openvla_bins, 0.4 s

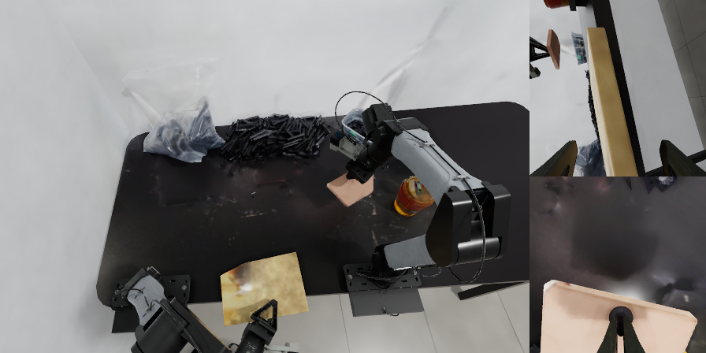R 251 -7 852, -18 36 92, 68 -62 38, 7. L 15 352 782, 46 -57 68, -18 70 70, 71. Camera 858, -1 -51 -86

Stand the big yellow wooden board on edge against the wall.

128 128 128 128 128 128 0 129 122 118 129 129 128 0
